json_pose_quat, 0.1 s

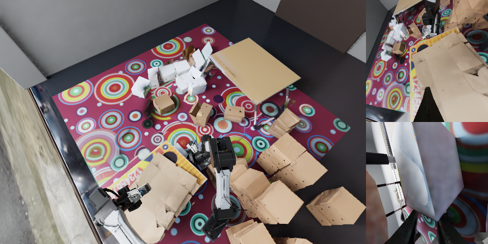R 333 -263 111, 43 58 -69, -31 -62 -72, 34. L 347 37 369, 13 -75 -65, -91 17 -37, 0. Camera 85 36 1260, 35 -37 -86, -72 -69 0
{"right": {"position": [0.333, -0.263, 0.111], "rotation": [0.366, -0.890, 0.233, -0.143], "gripper": 0.034}, "left": {"position": [0.347, 0.037, 0.369], "rotation": [0.181, 0.522, -0.743, 0.378], "gripper": 0.000}}

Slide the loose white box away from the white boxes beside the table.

{"right": {"position": [0.337, -0.266, 0.107], "rotation": [0.366, -0.888, 0.238, -0.145]}}
